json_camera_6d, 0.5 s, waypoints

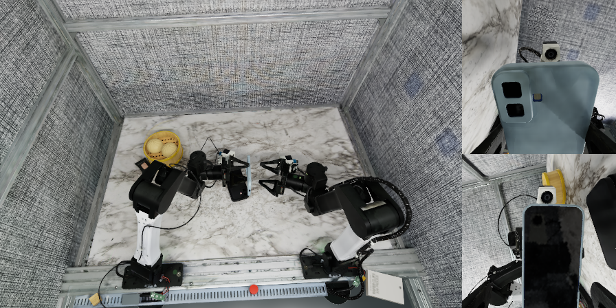R 116 72 877, -93 -22 28, 3 73 68, 94. L 55 68 905, 100 -1 0, 0 -72 -70, 74. Camera 921, -3 -55 -83
{"right": {"position": [0.116, 0.072, 0.877], "rotation": [0.360, -0.647, 0.673, 0.032, 0.729, 0.684], "gripper": 0.094}, "left": {"position": [0.055, 0.068, 0.905], "rotation": [-0.009, -0.696, 0.718, -0.004, -0.718, -0.696], "gripper": 0.074}}

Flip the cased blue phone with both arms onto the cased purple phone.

{"right": {"position": [0.175, 0.079, 0.875], "rotation": [0.321, -0.646, 0.693, 0.042, 0.741, 0.671], "gripper": 0.094}, "left": {"position": [0.037, 0.068, 0.905], "rotation": [-0.066, -0.701, 0.711, 0.228, -0.704, -0.673], "gripper": 0.060}}
